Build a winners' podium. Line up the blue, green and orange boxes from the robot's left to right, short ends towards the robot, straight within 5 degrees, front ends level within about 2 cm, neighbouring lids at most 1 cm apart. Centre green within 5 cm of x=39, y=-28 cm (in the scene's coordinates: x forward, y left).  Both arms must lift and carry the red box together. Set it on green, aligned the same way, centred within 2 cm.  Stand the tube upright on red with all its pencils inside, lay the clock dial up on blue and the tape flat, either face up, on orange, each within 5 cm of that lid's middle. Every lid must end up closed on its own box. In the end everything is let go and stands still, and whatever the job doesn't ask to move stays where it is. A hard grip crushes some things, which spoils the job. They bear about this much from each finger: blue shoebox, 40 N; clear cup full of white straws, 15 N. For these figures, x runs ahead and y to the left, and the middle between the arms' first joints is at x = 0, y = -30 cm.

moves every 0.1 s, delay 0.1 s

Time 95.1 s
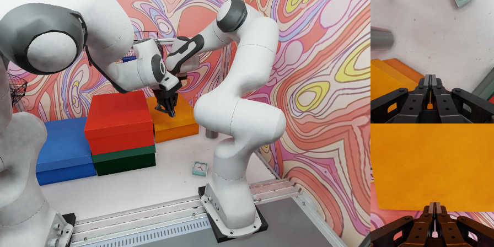C531 R471619547470591527415487449001e551520441 L486612455527595516437531429001e436505343

R455508521500499515499 L495527522500497501499
R457507521501499515499 L496528521500497502499
R461506520501499514499 L495528519500498503499
R466506517501499513499 L495527516499498503499
R473504515501499511499 L494524512499498503499
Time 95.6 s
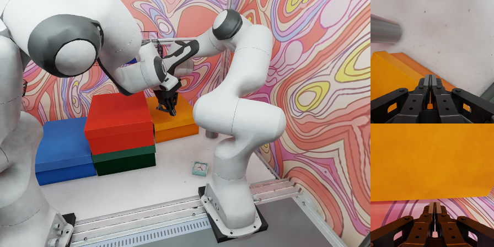C531 R459622552459587527417477448001e549529448 L487615464530594518439533428001e440508349

R476502513501499510499 L494523509498498503499
R477500512501499509499 L494522506498499503499
R478499510501499509499 L494522505498499503499
R478499509501499509499 L494523504498499503499
R478499509500499509499 L493523504498499503499
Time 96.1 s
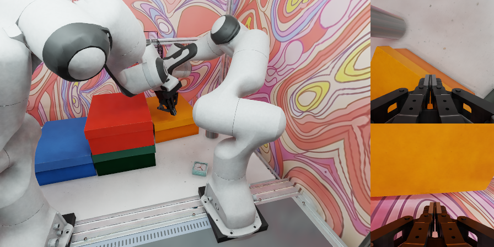C531 R455624555455585527419474448001e548534451 L487616468530593520441535427001e442511352

R478499509500499510499 L493523504498499503499
R480498508500499509499 L493522503497499503499
R483498507501500508499 L493521501497499503499
R486497506501500507499 L493520499497500503499
R487496505501500507499 L493520498497500503499
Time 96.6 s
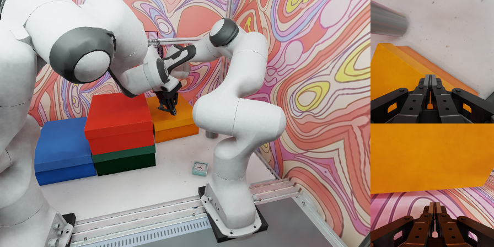C531 R452624556453584526420471448001e547536452 L487617470530593520441535427001e444512353

R488496504501500507499 L493520497497500503499
R488496504501500507499 L493520497497499503499
R490498503500499506499 L494518497497500503499
R494499502500499504499 L496512498498500502499
R497500502 L498506499
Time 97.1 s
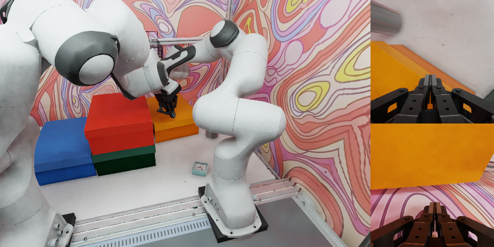C531 R449623556449582527421468447001e547538453 L485622470528594519441533426001e445513354

R499500503
R501501503 L502497500
R502501503 L502497499
R502501504 L501497499
R502501504 L499498499
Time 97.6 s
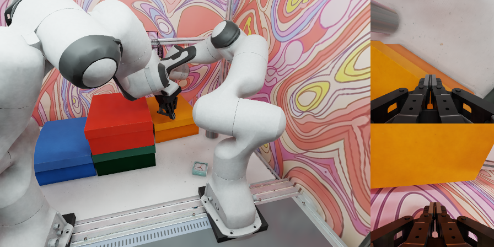C531 R448623556448581527422467447001e548539453 L485623470528594518440532426001e446514355

R502501504 L499499499
R502501504 L499499499
R502501504 L499499499
R502501504 L499499498
R502501504 L499499498
R502501504 L499499498
R502501504 L499499498
R502501504 L499499498
R502501504 L500499498
R502501504 L500499498
R502501504 L500499498
R502501504
R502501504
R502501504
R502501504
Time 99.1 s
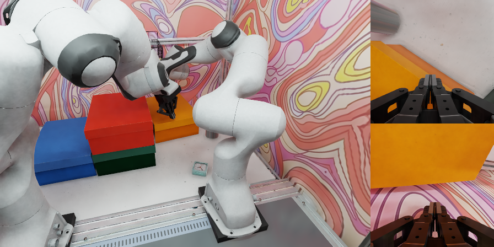C531 R448623556448581527422467447001e548539453 L485622469528594518441532426001e446514355

R502501504
R502501504
R503510506 L501511498
R504519509499502500499 L503522497
R504527509 L502531498
R504535509 L501537501
R500500500500500500499 L500500500500500500499
L500500500
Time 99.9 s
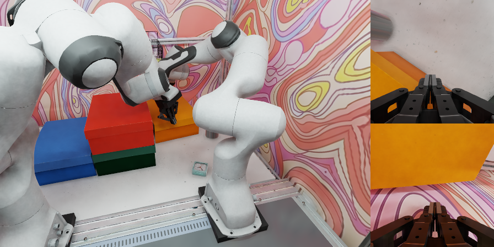C531 R448623556447581526422467447001e548539453 L486628466530594515440531426001e446515355

R501500499 L501495501
R501500498
R501499497
R501499496
R502499495
